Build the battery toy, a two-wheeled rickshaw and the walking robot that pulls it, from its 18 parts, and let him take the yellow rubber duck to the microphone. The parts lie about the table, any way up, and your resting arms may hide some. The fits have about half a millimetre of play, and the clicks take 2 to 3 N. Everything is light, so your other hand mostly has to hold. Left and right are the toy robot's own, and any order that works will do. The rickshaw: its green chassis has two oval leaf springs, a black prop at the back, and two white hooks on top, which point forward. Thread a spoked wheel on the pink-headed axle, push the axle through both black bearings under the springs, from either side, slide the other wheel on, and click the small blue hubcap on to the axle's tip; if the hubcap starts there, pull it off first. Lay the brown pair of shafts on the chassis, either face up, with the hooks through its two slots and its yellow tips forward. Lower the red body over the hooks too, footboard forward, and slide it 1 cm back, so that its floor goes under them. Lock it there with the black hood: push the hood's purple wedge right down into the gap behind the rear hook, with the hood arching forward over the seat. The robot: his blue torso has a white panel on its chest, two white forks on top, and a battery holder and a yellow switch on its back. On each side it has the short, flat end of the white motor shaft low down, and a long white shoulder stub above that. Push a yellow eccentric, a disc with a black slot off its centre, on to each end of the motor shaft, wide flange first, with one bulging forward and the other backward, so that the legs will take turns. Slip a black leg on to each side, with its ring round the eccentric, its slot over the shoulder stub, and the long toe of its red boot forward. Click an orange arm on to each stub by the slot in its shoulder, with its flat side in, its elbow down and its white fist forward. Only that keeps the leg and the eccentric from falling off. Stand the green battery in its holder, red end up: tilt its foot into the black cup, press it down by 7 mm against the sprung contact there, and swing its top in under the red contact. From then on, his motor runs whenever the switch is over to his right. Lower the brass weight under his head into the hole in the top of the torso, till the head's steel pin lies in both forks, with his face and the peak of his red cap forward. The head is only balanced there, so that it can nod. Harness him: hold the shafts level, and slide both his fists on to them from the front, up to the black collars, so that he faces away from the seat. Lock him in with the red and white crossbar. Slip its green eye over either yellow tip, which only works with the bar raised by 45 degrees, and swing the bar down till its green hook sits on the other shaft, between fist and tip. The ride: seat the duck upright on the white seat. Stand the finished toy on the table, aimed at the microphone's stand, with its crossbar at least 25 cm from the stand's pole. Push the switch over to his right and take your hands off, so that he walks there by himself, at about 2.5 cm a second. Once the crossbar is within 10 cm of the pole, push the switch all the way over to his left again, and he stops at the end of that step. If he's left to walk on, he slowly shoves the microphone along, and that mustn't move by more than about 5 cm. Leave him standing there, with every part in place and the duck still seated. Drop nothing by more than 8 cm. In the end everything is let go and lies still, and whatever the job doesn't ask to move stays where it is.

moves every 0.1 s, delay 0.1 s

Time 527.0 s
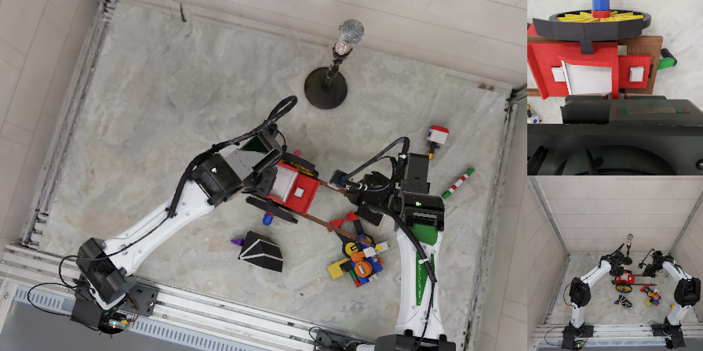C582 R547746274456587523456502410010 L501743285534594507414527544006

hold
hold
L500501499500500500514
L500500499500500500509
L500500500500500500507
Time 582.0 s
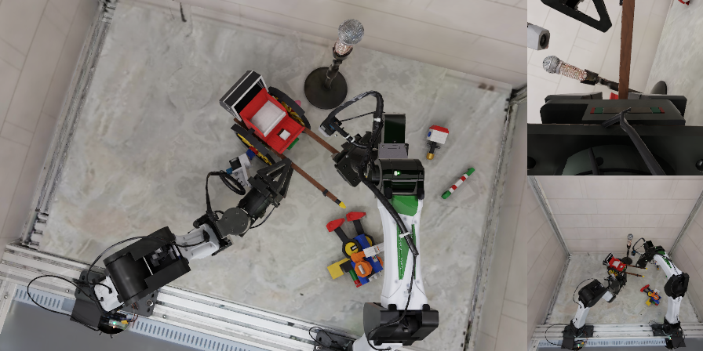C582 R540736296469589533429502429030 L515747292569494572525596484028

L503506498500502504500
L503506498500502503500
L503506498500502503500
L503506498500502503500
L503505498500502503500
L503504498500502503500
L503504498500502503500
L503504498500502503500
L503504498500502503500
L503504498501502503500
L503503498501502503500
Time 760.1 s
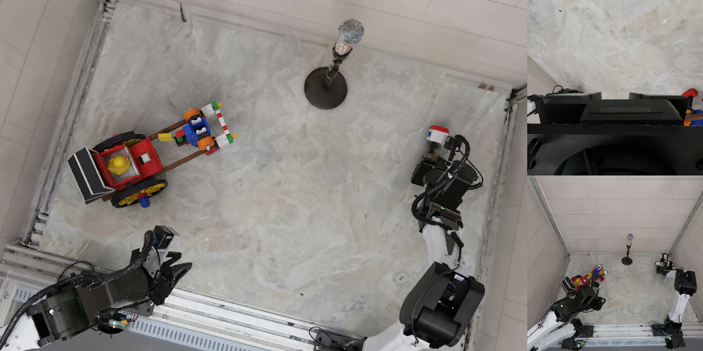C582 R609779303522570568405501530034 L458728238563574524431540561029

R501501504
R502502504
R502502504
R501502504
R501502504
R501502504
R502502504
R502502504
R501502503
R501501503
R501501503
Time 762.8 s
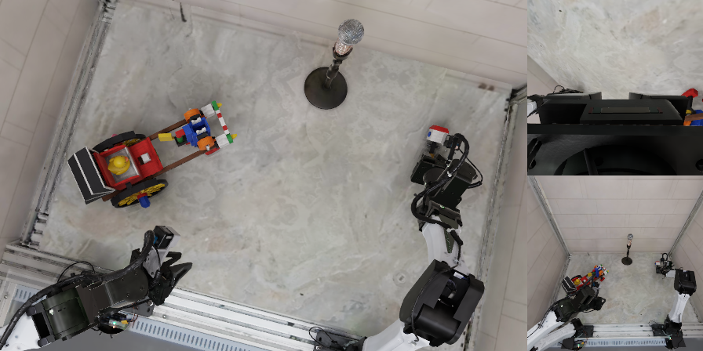C582 R609779304523569569405501530034 L458728238563574524431540561029

hold
R500501500500500500474
R500500500501500500474
R500500500501500500486
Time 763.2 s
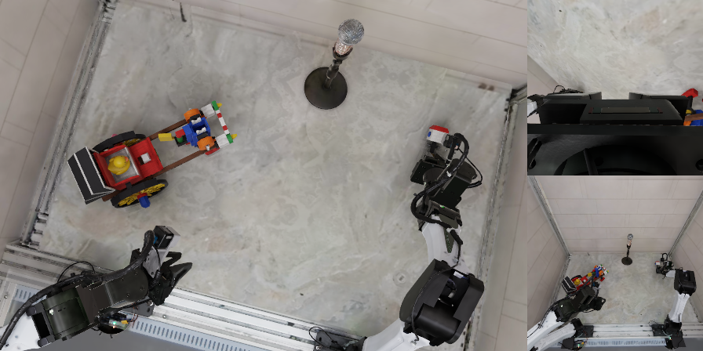C582 R609780304523569569405501530020 L458728238563574524431540561029

R500500500500500500492
R500500500500500500492
R500500500500500500492
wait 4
R500490500
R500481500
R491465500501496498490
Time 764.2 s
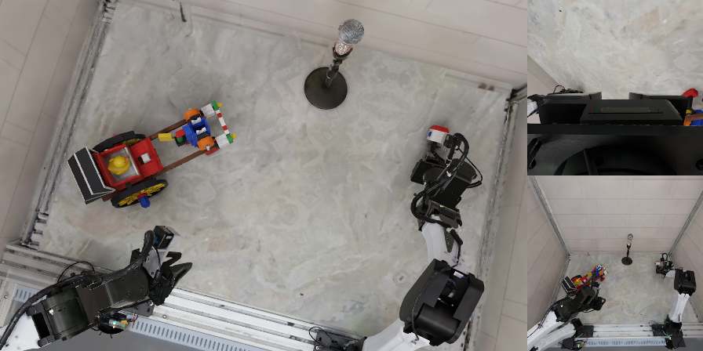C582 R609779304523569569405501530017 L458728238563574524431540561029

R481450499502492496490
R457438499505483491490
R437432500509474487490
R422439497509468485490
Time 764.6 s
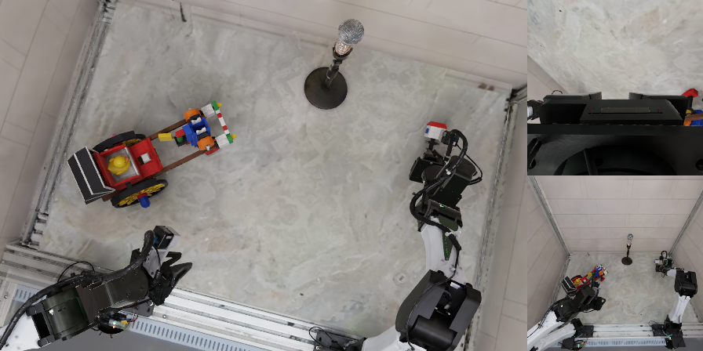C582 R602769304520567571403505523017 L458728238563574524431540561029

R417448495509465484490
R420451495510465483490
R422449494512466482490
R421448497515466481490 L506498516494494496505
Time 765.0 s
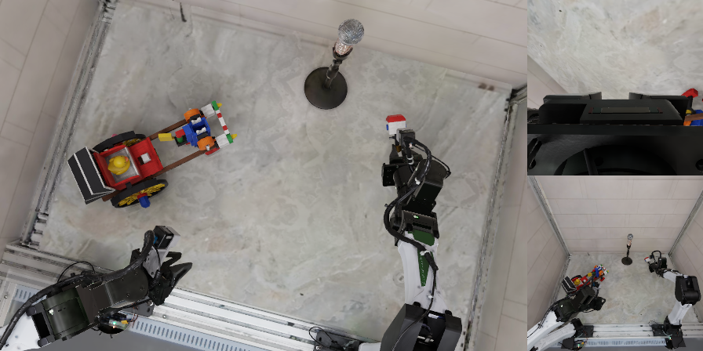C582 R576755304503560580402518491017 L458728238563574524431540561029

R419450498517465481490 L512495533488487493505
R417457501518465481490 L521491553481480489508
R417464503519465481490 L530486560477478485505
R417468505521466482490 L535480564476477480509
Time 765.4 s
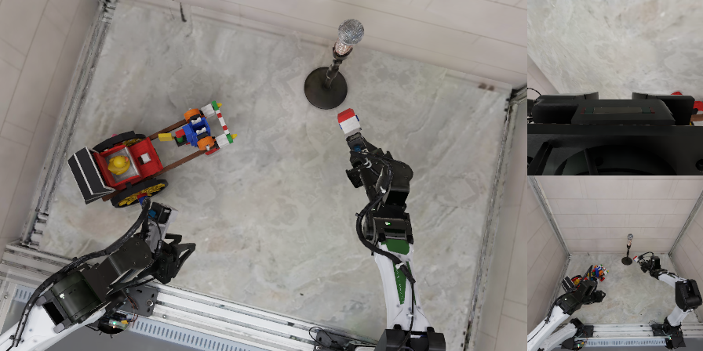C582 R550744304483550585415537462017 L460729250561575525423548541038

R417467508523466482490 L536477565476476478506
R425468511523469484490 L535475565476475477509
R431470513523472486490 L534474567475474476506
R443473510520476488490 L533476569475473476509
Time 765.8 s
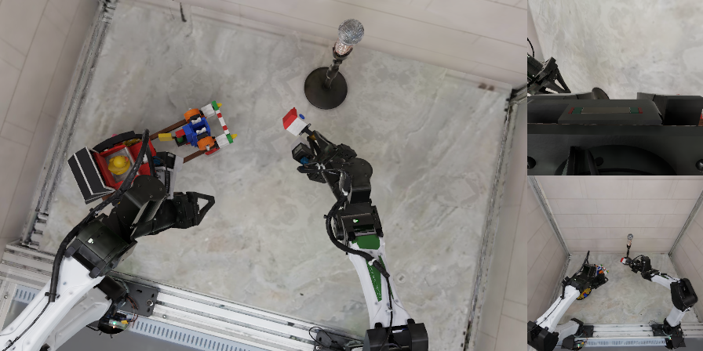C582 R524739306462540583439557445017 L470726272565572524425566505049

R451475507518479490490 L532479569474472477506
R463478505516484493490 L530481566474473478508
R472481504514487494490 L528481563475474478505
R483486502510491496490 L525488552479479481500
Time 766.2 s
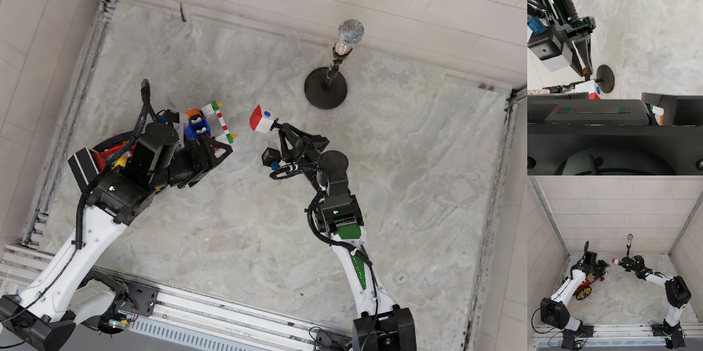C582 R509736309449532580455569443017 L479722295572564527444576468059

R491487501507494498490 L524495541483483485500
R496488500505496499490 L522503526489490490500
R497488499505497500490 L520507517493494494500
R498488499504497500490 L514504509497497496500
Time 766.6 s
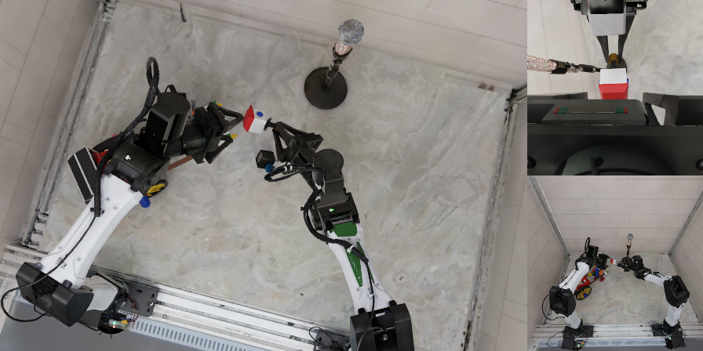C582 R507735309447531579459572444017 L485722308575560530460576448060

R498489499504497500490 L509500506499498497500
R498489499504498500490 L506497504
R498489499504498500490 L504498504
R498489499504498500490 L503499503
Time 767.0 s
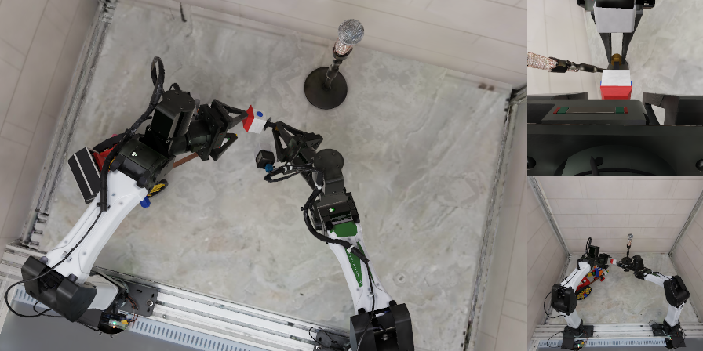C582 R506735309446531579460573444017 L487722309575558530463576446060

R498489499504498500490 L503500503
R498489499504498500490 L503500503
R498489499503498500490 L502500502
R498490499503498501490 L502500502
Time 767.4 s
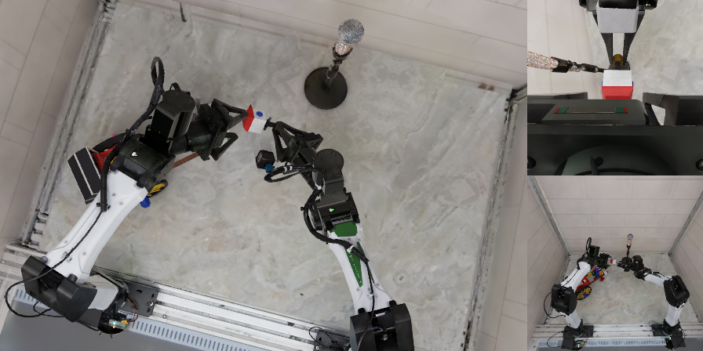C582 R506735309446530579460573445017 L488722309576558530463576446060

R498491499503498501490 L502501502
R499491499 L502501502
R499492499 L502501502
R500493499 L502501502
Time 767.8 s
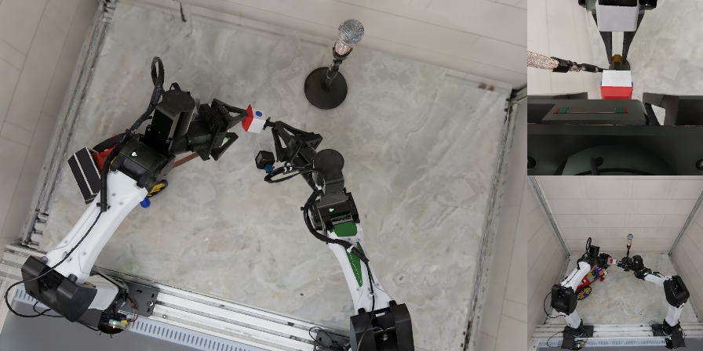C582 R506734309445529579460574445017 L488722309576558530464576446060

R500494499 L502501502
R500494499 L502501502
R500494499 L501501502
R500494499
R500494499
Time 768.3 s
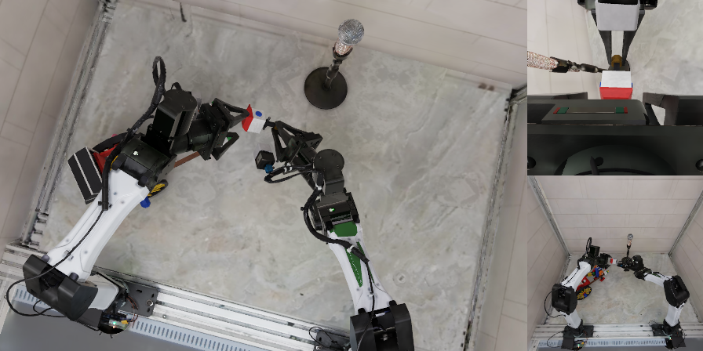C582 R506734309445529579460574445017 L488722309576558530464576446060

R500495499
R501495499
R501495500
R501496500
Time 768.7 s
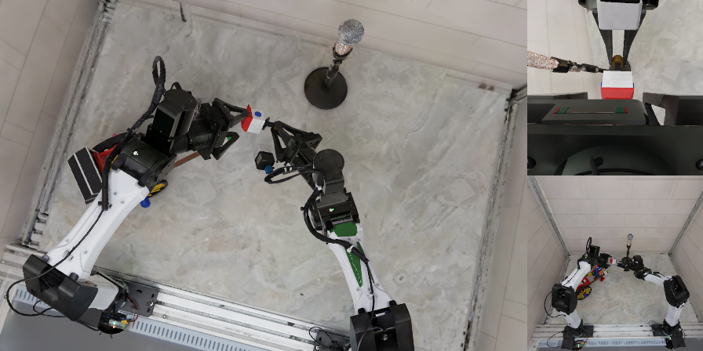C582 R506734309444528578461574445017 L488722309576558530464576446060

R501495500
R501496500
R502496500
R501498500 L505505502
R500500500 L508509504
R500501501 L509510504
L509510504
R500503500 L507508504
R500504500 L506506503
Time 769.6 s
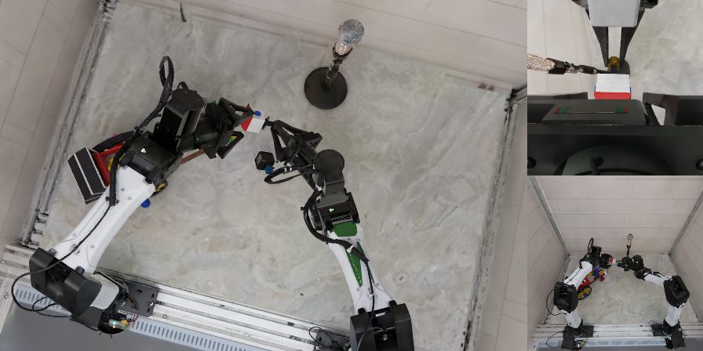C582 R506733309444527579460575446017 L491725311576558530463576446060

R500504500 L506506503
R500504499 L506506503
R500504499 L507507503
R500505499 L507507503
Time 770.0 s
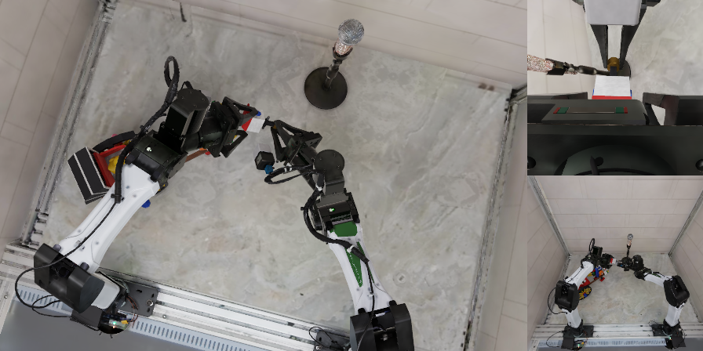C582 R506733309444527579460575447017 L493727311576558530464576446060

R500505499 L505504502
R500505499 L503501502
R500505499
R500505499
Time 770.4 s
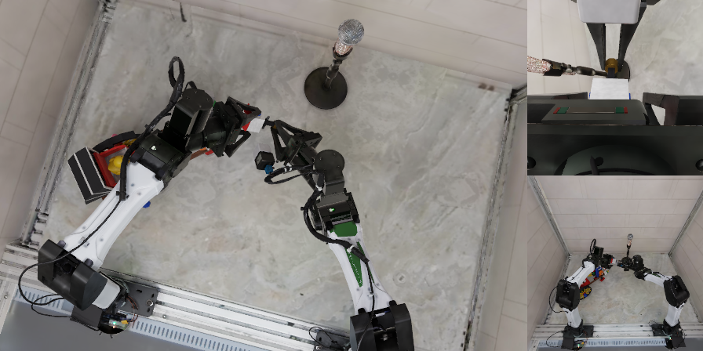C582 R505733309444526579460575447017 L494728312576558530464576446060

R500505499
R500505499
R500505499
R501505499
R500505499
R501505499
R501505499
R501505499
R501505499
R501505499
R501504500
R501503500
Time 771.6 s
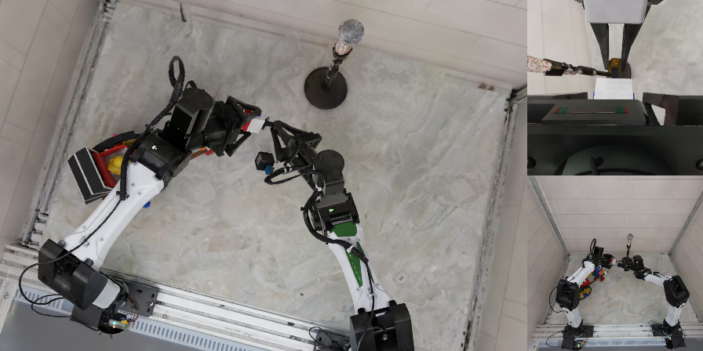C582 R505733309444527579461575446017 L494728312576558530464576446060

hold
hold
L500500499499501500471
L500501499499501500471
L500501499499500500484
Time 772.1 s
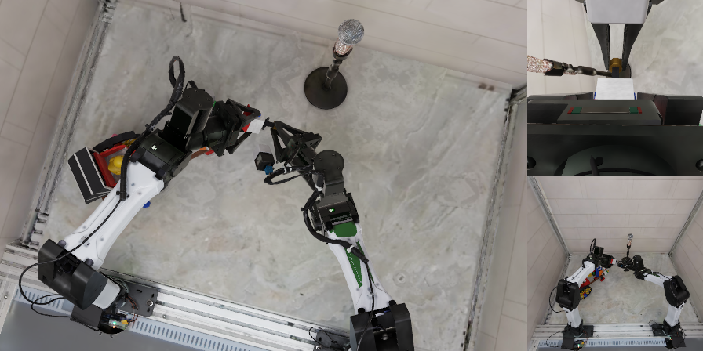C582 R505734309444527578461575446017 L494728312576558530464576446046

L499501500499500501489
L499501500499500501489
L499501499499500500489
hold
